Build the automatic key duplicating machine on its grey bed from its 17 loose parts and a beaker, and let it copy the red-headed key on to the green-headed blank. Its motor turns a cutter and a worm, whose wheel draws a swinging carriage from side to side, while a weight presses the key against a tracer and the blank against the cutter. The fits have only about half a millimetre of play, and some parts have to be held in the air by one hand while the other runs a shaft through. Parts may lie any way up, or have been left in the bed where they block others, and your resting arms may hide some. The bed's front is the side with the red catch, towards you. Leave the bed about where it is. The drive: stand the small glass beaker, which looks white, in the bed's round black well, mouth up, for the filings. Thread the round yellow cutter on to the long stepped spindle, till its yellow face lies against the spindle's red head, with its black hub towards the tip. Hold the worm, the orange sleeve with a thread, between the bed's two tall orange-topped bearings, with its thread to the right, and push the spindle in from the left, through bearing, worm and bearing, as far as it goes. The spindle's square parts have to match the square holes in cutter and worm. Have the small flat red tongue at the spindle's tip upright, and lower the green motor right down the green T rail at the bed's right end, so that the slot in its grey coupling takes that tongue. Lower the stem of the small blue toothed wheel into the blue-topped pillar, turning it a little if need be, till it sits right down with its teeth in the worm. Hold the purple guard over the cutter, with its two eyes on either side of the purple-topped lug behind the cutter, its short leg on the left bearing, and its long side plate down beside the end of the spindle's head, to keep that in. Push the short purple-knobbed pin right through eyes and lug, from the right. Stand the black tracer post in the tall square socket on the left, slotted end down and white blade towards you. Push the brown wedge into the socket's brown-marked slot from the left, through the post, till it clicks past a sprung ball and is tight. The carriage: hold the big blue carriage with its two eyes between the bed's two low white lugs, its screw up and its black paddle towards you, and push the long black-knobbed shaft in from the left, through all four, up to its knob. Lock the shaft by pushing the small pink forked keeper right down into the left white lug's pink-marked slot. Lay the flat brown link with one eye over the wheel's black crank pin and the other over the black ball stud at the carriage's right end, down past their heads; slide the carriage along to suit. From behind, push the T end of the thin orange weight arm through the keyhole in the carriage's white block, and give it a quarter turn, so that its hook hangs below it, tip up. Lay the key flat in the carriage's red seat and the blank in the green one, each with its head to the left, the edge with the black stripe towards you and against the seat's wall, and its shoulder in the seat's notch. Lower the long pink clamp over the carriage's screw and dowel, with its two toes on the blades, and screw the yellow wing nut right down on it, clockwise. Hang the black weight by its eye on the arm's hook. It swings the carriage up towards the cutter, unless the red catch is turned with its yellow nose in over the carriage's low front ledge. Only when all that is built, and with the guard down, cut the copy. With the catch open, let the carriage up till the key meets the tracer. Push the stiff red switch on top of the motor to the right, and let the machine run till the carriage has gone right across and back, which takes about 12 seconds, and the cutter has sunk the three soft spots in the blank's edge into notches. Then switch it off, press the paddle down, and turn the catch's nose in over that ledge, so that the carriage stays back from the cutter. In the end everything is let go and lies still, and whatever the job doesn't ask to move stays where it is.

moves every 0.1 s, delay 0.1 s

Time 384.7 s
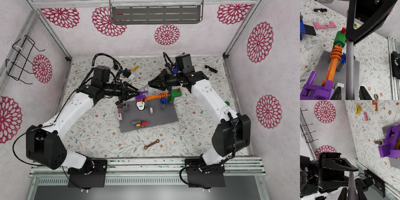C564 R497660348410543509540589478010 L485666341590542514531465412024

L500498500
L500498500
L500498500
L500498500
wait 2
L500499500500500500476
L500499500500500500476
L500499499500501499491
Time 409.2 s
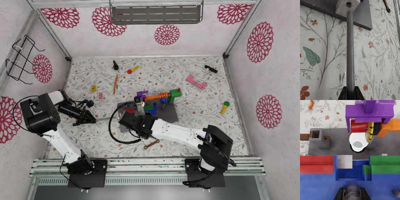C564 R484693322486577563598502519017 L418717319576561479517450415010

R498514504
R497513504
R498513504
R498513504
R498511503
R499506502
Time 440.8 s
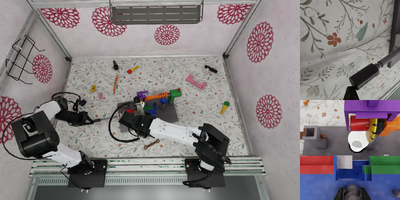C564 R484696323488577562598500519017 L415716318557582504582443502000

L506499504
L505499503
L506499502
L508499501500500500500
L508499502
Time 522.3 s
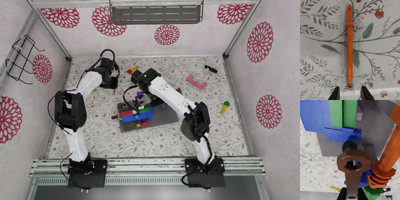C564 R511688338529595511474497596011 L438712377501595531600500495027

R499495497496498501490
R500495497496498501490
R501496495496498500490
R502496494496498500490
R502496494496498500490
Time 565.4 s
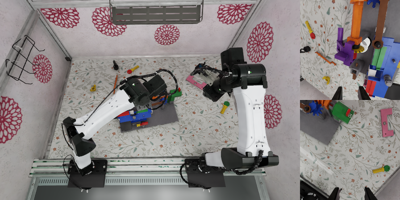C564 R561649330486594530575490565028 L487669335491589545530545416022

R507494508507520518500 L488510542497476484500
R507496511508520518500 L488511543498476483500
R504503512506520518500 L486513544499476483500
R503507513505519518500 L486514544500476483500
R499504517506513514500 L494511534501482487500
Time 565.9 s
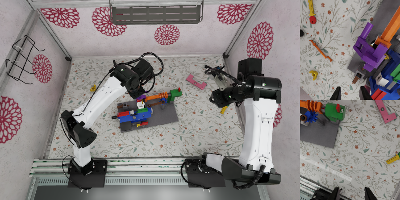C564 R567650324479592534591505541028 L477672349492592538560535428024

R497509517504511512500 L493513534501483487500
R494515516502509511500 L490515535501482487500
R495514516502507510500 L492513532501485488500
R494513516502505508500 L486517535501483488500
R492511517503502507500 L484521536500482488500
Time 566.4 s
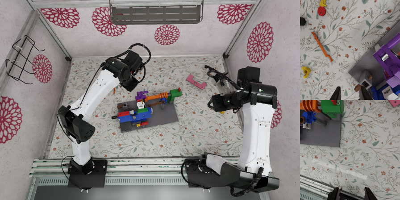C564 R567658321475592531595517526028 L469674358495593536578526443024

R491509516503501505500 L487521532500484489500
R492503518505500504500 L483525534500483489500
R494498520507499504500 L481527533501483489500
R495496520508499503500 L483526532501485489500
R495496520508499503500 L480528533502484489500
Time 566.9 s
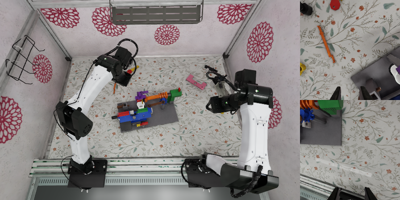C564 R566662320473592528595521522028 L459680367497594534590517460024

R495496519507499503500 L480529534502484489500
R495496519507498503500 L480530533502484489500
R495497517506498503500 L478534532503485489500
R497498515505499502500 L478537530503485490500
R498499511503499501500 L477539528503486490500
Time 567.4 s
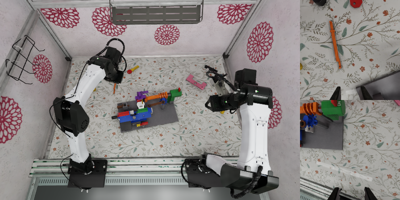C564 R565661322471590532595522524028 L448690374499595533597509479024

R500500507 L486527526504489492500
R500500503 L490528521504492493500
L493529517503494495500
L492532513502495495500
L491528513502495496500
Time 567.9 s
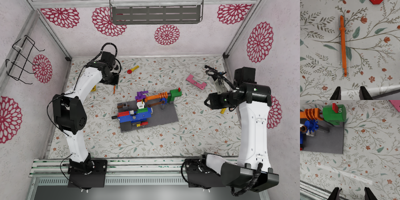C564 R565661325470589533594522525028 L442700376500595532599503490024

L492522514503495496500
L496519512502496497500
L498519510502497497500
L498519508501498498500
L498520506
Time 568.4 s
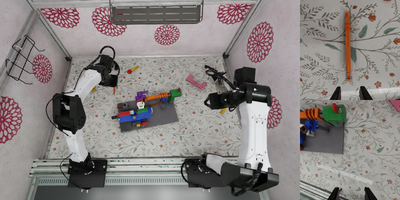C564 R565661325470589533594522525028 L439706376500595532600502493024

L497518507500498498500
L497517507500498498500
L497517507500498498500
L497516507
L498515507
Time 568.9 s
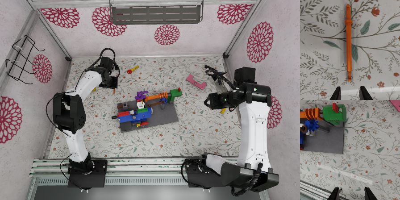C564 R565661325470589533594522525028 L439708375500595530600503494024

L499512508501498498500
L499511508501498498500
L498511508501498498500
L498511508501498498500
L498510507
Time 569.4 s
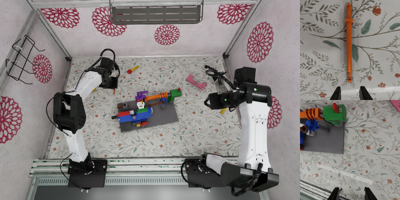C564 R565661325470589533594522525028 L438710376500595530600502494024

L500507505
L501502503
L501499502
L501498501
hold
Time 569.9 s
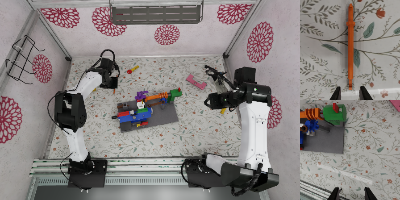C564 R565661325470589533594522525028 L438712377501595531600501496024

hold
L501507505501501499500
L502513509502502498500
L502515510
L500517507
L499516505
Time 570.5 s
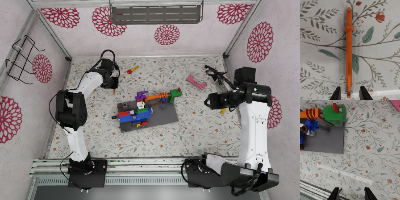C564 R565661325470589533594522525028 L439715379502595532600499496024

L499512503
L499511503
L499510503
L500510503
L499512502499501501500
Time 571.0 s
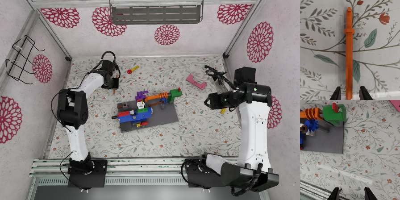C564 R565661325470590533594522525028 L439719381503594533600498496024

L499512501
L499512501
L499508501
L499505501
L499504500
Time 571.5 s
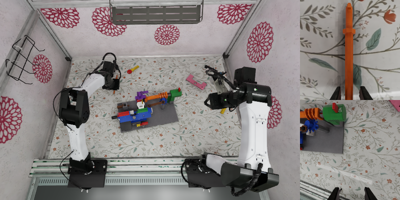C564 R565661325470590533594522525028 L439722381503595532600499496024

L498503499
L498504499
L498504499
L499503499
L499503499
hold
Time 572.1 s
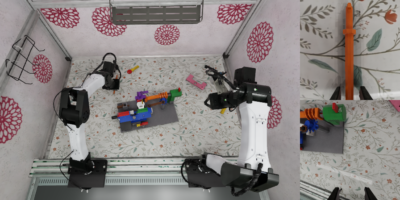C564 R565661325470590533594522525028 L439723381503595532600499495024

hold
hold
L499500500499500500475
L499500500499500500475
L499500500499500500491
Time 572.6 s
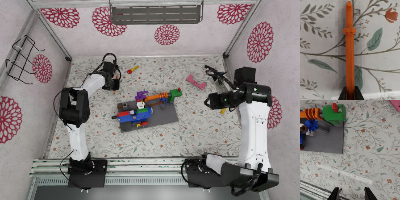C564 R565661325470590533594522525028 L439723381503595532600499494008

L500499500499500500493
L500499500499500500493
L500499500499500500493
hold
hold
hold
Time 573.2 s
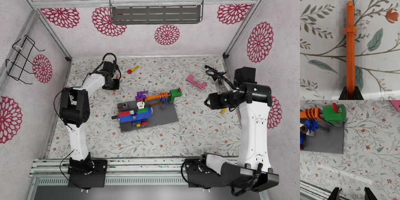C564 R565661325470590533594522525028 L438723381503595531600499494008

hold
R496499501501495501500
R491497502502489501500
R484495505504482502500
R478495507505477504500
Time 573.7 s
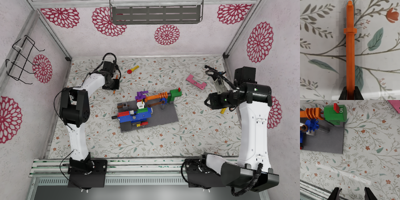C564 R564660325470589534593521529028 L438723381502595531600499494008

R474496508505474506500
R473495508506472507500
R471494508507471507500
R470493507508471508500
R470493506508472508500
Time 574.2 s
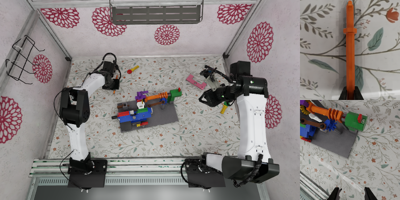C564 R557658329458586529580520556028 L438723381503595531600499494008

R470493506509472509500
R470493505509472509500
R470492505509472510500
R470492504510473510500 L499491495498500501493
R470492504510473511500 L499482490496500501493
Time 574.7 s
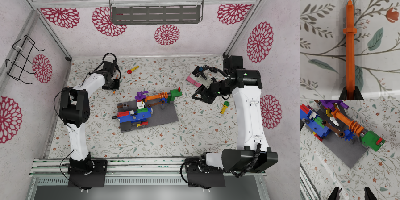C564 R547655332444580523557516581028 L438723381503595531600499494008

R471492502510475511500 L500467490496502501493
R473492502510477511500 L501455491498503500493
R477493501508481510500 L502449495500503499493
R478493501507482510500 L506443493502506498493
R479493501507483510500 L509438490504509497493
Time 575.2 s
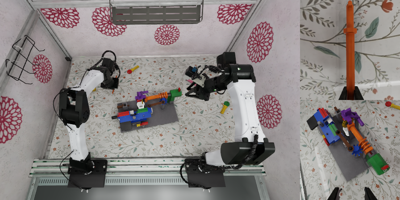C564 R539653334433573516532508594028 L438716378502597523600500493008

R478494501507483510500 L511436486504511496493
R483496499505487508500 L510448489505510496493
R483495500505487509500 L512450488505512495493
R482494500506487509500 L514451484505515494493
R480494501506485510500 L516447482505517494493
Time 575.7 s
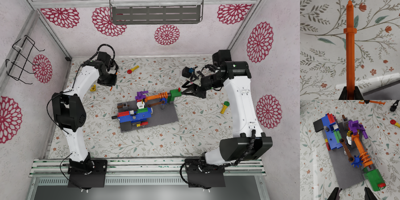C564 R534651335427568512516499599028 L440702373508597522598496483008

R477494501508483511500 L519441480507520492493
R475493501510482512500 L521439479509522491493
R479494499507485511500 L518451481508518492493
R478492500509484512500 L520455480508520491493
R476491501511483514500 L522457479508522490493
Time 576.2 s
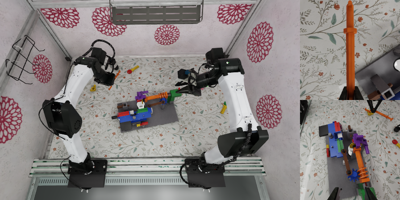C564 R527650336421561506497488599028 L444687366520596521592489464008

R472491501513481515500 L526456476509525489493
R471491500514480516500 L528453475510527488493
R471490501515480516500 L529452475512528487493
R472490500515480517500 L530454475513528487493
R471490499516481517500 L531457474513528486493
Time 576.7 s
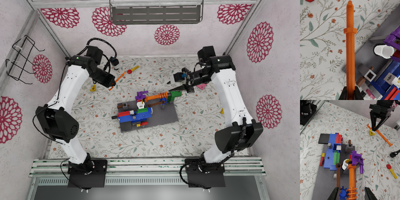C564 R518647337414551497478469592028 L451677359536592518578481441008

R472491498516482517500 L531459474514528486493
R472492496516483517500 L531461475514528485493
R472493496515484516500 L531463475514527485493
R475496495512486514500 L531464474515527484492
R479500494508488512500 L531465474515526484492
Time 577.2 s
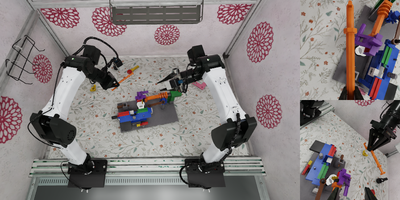C564 R507645335409541488465445576028 L459668352553584515555480419008

R484503494504491510500 L530465474516526483492
R487506492501493508500 L530466475516526483492
R491507494498495506500 L530468475517525482492
R495504495497496505500 L530468475517525482492
R497501496497498505500 L529467476518524481492
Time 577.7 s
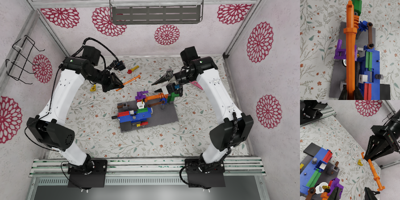C564 R502645334409537483462436566028 L466661345568573509528485405008

R498501496496498504500 L529466479520524480492
R498501496495498504500 L529467479520523479492
R499501495494498504500 L529468479520523479492
R499502496494499503500 L530468480521523478492
R499504497495499502500 L529469480521522477492
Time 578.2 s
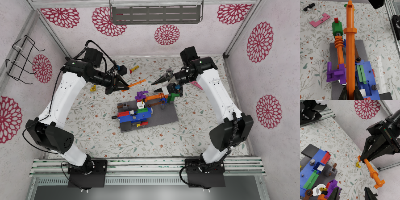C564 R502644333408534482463434565028 L474655340580560501503498400008

R500504499496500500500 L530471481521522477492
L530472481522521476492
L530477484520519477492
L528483485516516480492
L524484487514514482492
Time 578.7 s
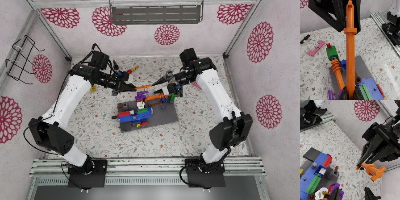C564 R501645333407532480463436568028 L484653336590544492484515402008

L519486488511511486492
L514489489508508489492
L511492489505507491492
L510493489503506492492
L509493489502506493492
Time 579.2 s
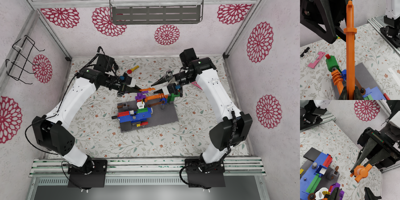C564 R501645333408532480463436568028 L488655335592537488478523405008

L509495489501506493492
L509495489501505494492
L508495490501505494492
L507493491501504494492
L505491492501504494492
